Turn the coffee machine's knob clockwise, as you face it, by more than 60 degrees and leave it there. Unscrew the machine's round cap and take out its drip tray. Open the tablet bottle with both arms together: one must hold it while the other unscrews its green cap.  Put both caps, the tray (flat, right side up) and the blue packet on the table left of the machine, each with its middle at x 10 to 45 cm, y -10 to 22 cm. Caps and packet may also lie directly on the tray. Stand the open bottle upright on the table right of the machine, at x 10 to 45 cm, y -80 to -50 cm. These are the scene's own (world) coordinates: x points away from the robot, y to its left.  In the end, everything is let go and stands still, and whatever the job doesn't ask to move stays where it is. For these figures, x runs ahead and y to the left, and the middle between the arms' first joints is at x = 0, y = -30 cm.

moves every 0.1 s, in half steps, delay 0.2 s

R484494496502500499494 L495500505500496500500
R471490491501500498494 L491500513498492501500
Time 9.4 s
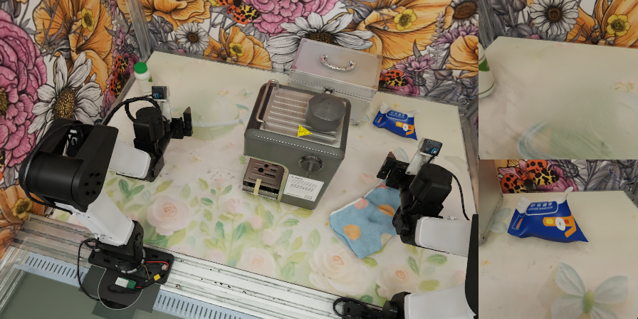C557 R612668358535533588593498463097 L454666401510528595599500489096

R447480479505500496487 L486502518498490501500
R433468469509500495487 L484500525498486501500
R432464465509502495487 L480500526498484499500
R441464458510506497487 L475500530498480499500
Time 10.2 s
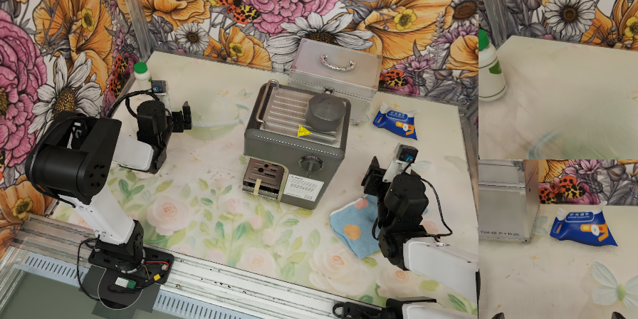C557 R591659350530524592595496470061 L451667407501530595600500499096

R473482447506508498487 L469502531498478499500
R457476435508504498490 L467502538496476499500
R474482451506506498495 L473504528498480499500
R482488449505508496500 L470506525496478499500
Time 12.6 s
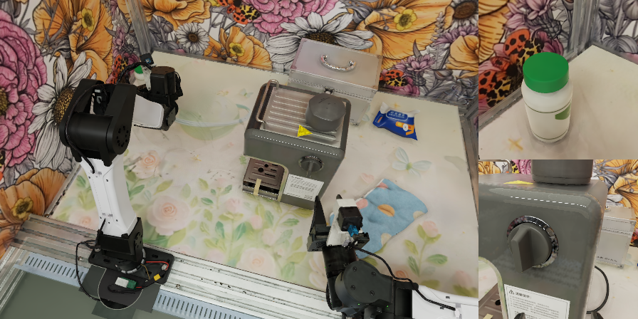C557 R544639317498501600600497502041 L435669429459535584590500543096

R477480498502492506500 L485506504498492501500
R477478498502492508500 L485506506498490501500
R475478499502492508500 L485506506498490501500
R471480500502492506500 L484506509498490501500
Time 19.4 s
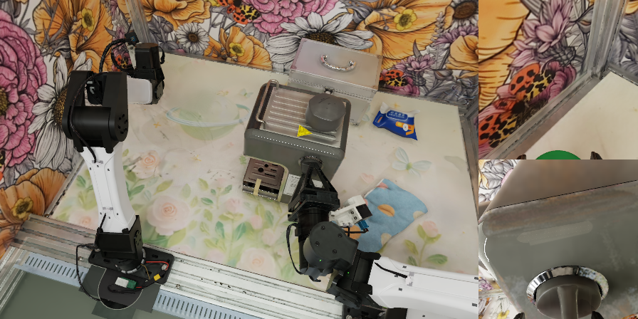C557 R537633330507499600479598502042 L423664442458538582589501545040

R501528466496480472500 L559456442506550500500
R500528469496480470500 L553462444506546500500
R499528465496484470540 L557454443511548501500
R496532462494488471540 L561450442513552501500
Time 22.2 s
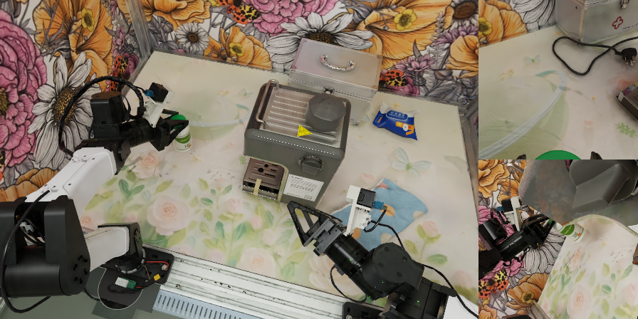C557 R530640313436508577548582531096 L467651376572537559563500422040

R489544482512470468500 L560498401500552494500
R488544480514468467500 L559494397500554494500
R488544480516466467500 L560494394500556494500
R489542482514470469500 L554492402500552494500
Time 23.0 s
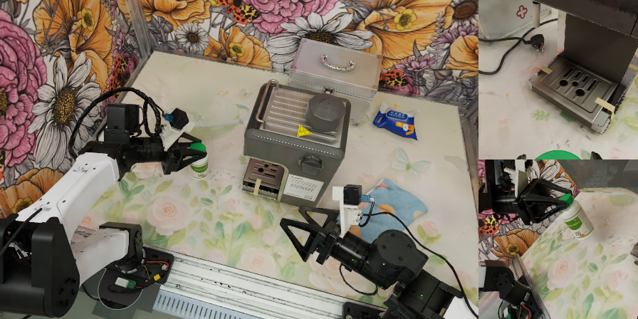C557 R527645310421515559554562557096 L481653354589539524527498404040

R488532480520464474500 L547476400501554489500
R491528484517470479500 L541476410499548488500
R489524482521466480500 L540476406499548488500
R488518480525464479500 L539478402497552488500
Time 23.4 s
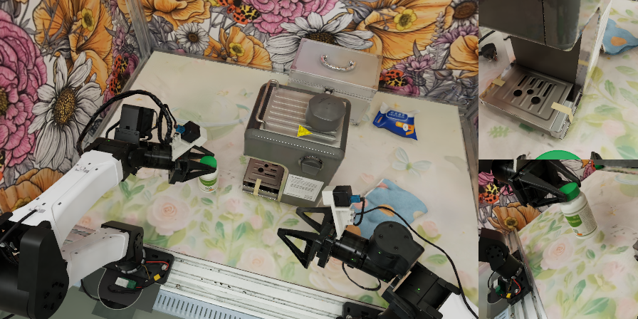C557 R526649308416521549553550569096 L488652343592540504505499400040

R490514486522470482500 L536478411497546488500
R489510484524466483500 L535474409497548488500
R489508482527464484500 L536474405495550489500
R492510486523470485500 L530474415494544487500
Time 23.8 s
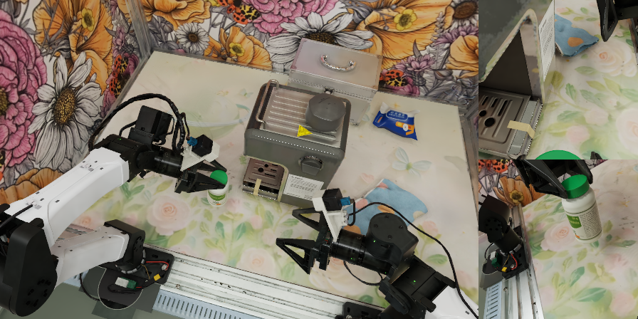C557 R524652306411525539546538580096 L493652333591540487486500401040

R491514484525466485500 L528474413492546488500
R491516484527462484500 L528474407492550488500
R494512487522470488500 L525474418493544489500
R494514485522468488500 L523472419492542488500
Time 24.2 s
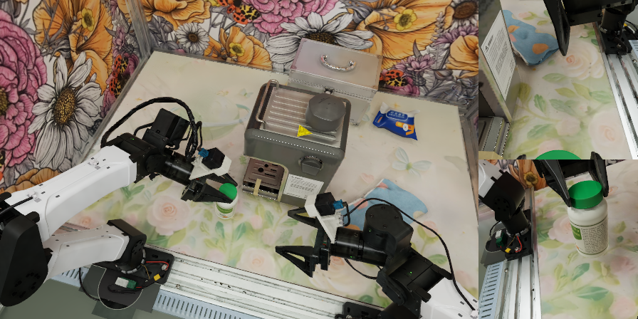C557 R523653305408528528535525590096 L499652323586540468465499406040

R495516483522470490500 L519472424493540489500
R494512487522470490500 L520472422491542490500
R497512488515478494500 L512472439490532488500
R499510488513480494500 L505474445490528488500
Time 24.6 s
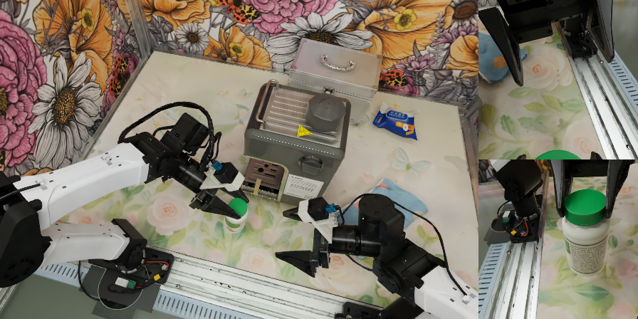C557 R522655304407532518523514596096 L504651314578541453449499414040

R499510490511482495500 L504474447491526490500
R500512492509484493500 L506474446491528490500
R500512492507486494500 L503472451489526491500
R502512491505488496500 L500474454489524491500
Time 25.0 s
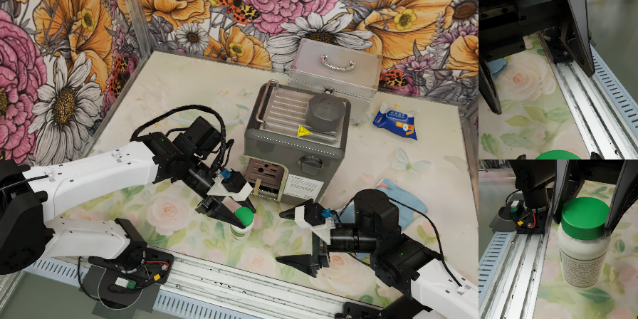C557 R521656303406533512515506599096 L506651309574541446441499419040

R502512493503488497500 L497474457489520491500
R500510494503490497500 L497474457489520491500
R500510494503490497500 L497474457487522491500
R500508494503490497500 L497474459487520491500
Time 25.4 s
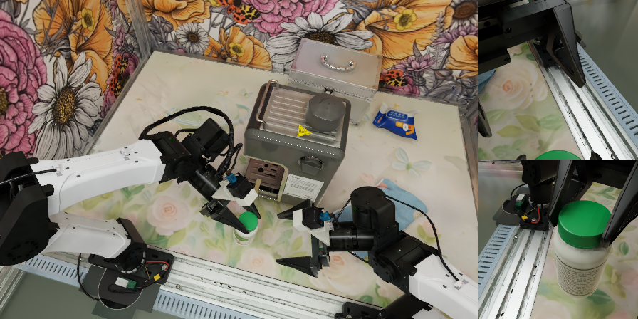C557 R521657302406534509510502599096 L508651307570541442436500423040

R501508496499492498500 L494474462487518491500
R501508496498494499500 L490474465487514491500
R503508495496496499500 L490474470487512491500
R503508495 L490474472487512491500
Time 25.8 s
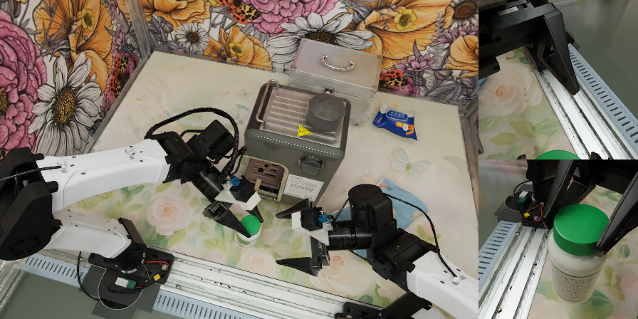C557 R521657302406535507507499600096 L509651305568541439434500425040

R503508495493498498500 L490474472487512491500
R503508497493498498500 L490474472487512491500
R503506497494498500500 L490474472487512491500
R503506497 L490474472488512493500
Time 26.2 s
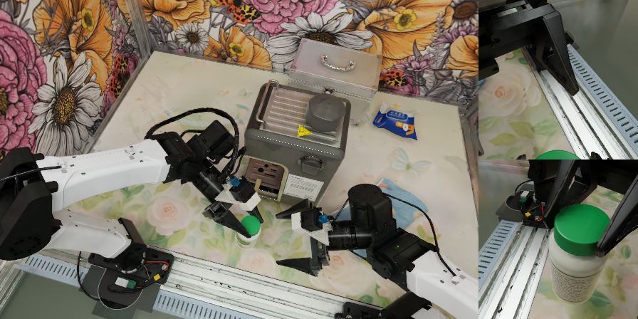C557 R521657302406535507507498600096 L509651305568541439433500425040

R503508497 L491476475490510492500
R503508497 L493480481492508494500
R503508497 L494482485494506493500
R503508497 L494484485495506495500
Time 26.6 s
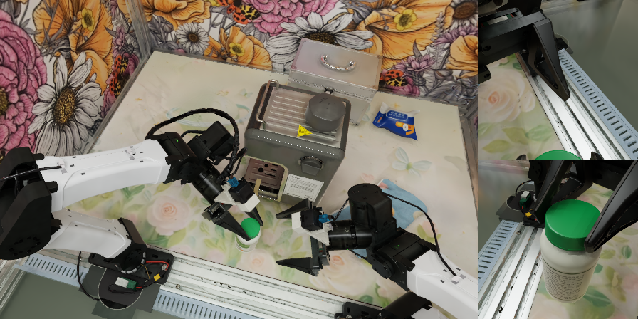C557 R521657302406535506506499600096 L508650303567538436431499427040

R503508497 L494484487495506495500
R503508497 L494484487495506495500
R501508496 L494484487495504495500
R501506496 L495484489495504495500
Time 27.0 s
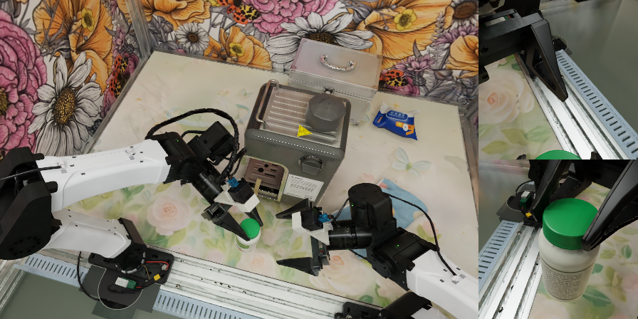C557 R521657302406535506506499600096 L508649303567538436431499428040

R501508496 L494484487493504496500
R501508498 L495484489495504495500
R501508498 L494484487493504496500
R501506498 L494486487493504496500
R501506496 L494486487493504496500
R501506496 L495486489495504495500
R501506496 L495486489495504495500
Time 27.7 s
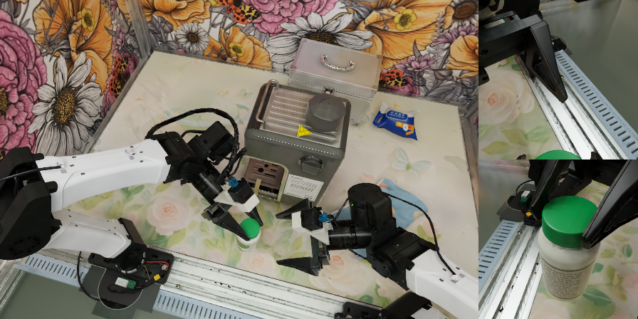C557 R521657302406535506506499600096 L508649303567538436431499428040

R501506498 L495486489495504495500
R503506497 L495486489493504496500
R491506496 L495486489493504496500
R479506498498500501500 L495486489495504495500
R451506503499500504500 L495488491495504497500
R428504510500504506500 L495490491495502497500
R440504516500506506500 L495490491
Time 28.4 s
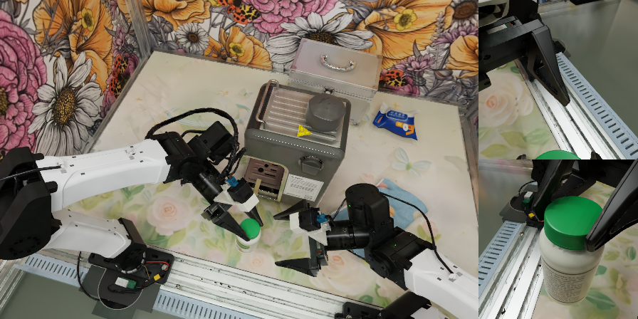C557 R518657301406534503503500600096 L508649303567537435431499428040

R444494522502510506500 L495490491
R445486526504512507500 L495490491
R454486521504510505500 L495490491
R467486522504510505500 L496492493
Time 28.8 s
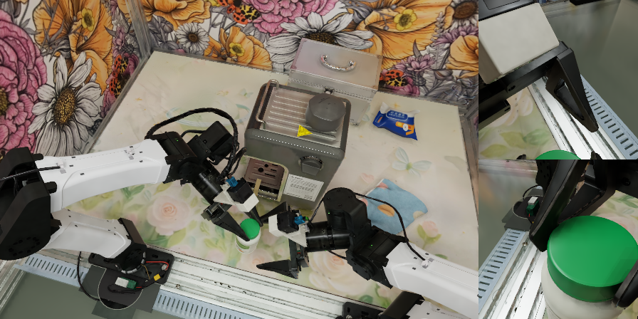C557 R508660301406534501502502600096 L508649303567537435431499428040

R477486521504510505500 L496492493
R481490515503508503500 L495492491
R487492512501506502500 L495492491
R492494510501506502500 L496492493
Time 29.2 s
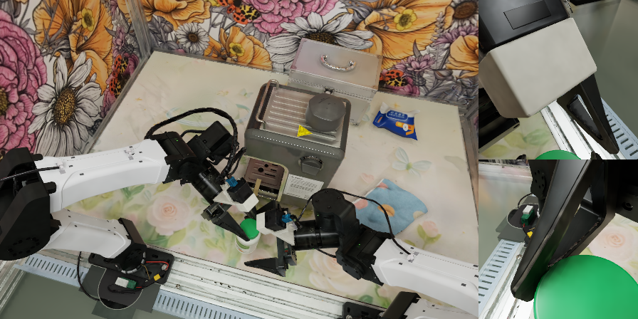C557 R504659302405532503504501600096 L508649303567537435431499428040

R494496510 L496492493
R494498508501506502494 L496492493
R494498508500504500494 L495492491
R496500507500504500487 L495492491
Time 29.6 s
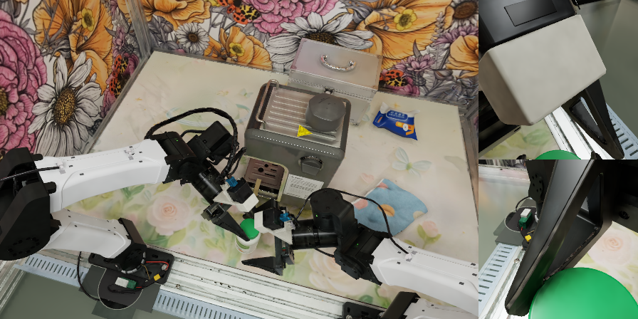C557 R503658302405532504504500600094 L508649303567537435431499428040

R496500507500504500487 L496492493
R496502507500504500487 L496494493
R496500507500504500487 L496496495
R496500507500504500487 L496496495
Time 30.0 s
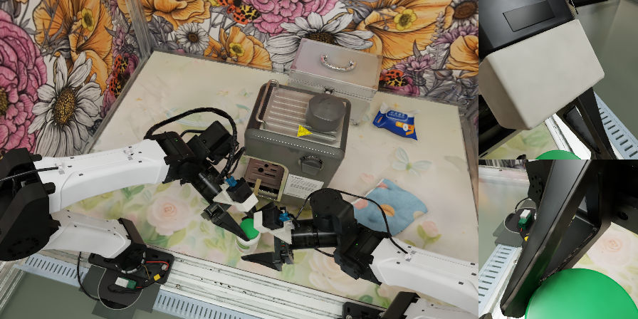C557 R503658302405531504504500600078 L508648302567536435430499428040

R494498508500504500487 L496496495
R493498506500504500487 L496496495
R495500504500502500487 L496498495
R494500502498504501487 L499498498500494500500
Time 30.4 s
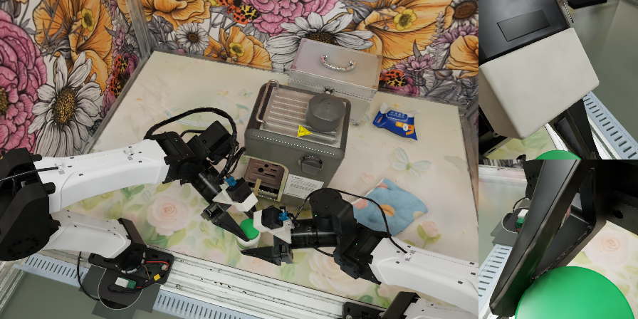C557 R503658303405532506506500600056 L508648302566535434430499429040

R496502499498508501487 L500500500502484499500
R496502499498514501494 L501502502502470499500
R499504504498522501494 L504502507504458499500
R506502513498530501494 L511502516504448501500
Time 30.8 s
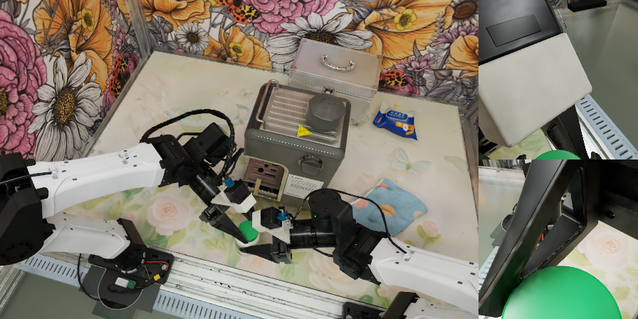C557 R501658302405531505505500600051 L506647300569534436433498426040

R512502520498536501504 L517502524504442501500
R513502523498540501500 L519502530504438501500
R513504525496542501500 L520504534502434501500
R514504527496542501500 L518504536502432501500
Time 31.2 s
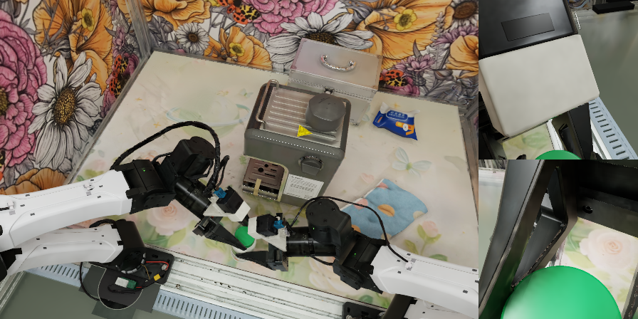C557 R500657300406532512512499599051 L506647298580535452449500414040

R514504529496542501500 L516504537502432501500
R515502531497544503500 L517502539502432499500
R516500535497546503500 L516502541502430499500
R516502537499548502500 L514496544503428497500
